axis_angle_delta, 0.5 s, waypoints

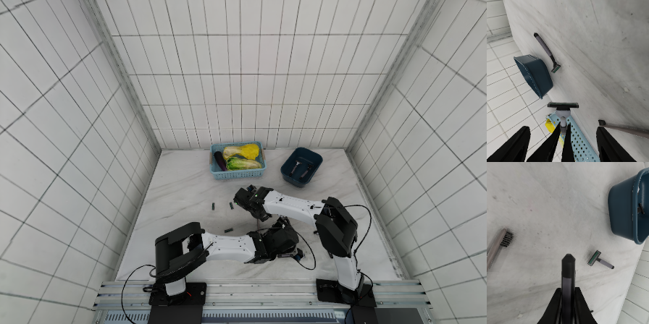R 314 -59 92, 51 -38 -77, 41 -68 61, 12. L 218 -88 108, 71 -40 -58, -31 56 -77, 61. Camera -118 61 892, 65 0 -76, 0 -100 -1

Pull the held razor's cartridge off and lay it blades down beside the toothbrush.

right rotation: 0.51 -0.38 -0.77 0.1; gripper: 0.0
left position: 3.2 -1.7 -2.5; rotation: 0.81 0.03 0.58 3.9
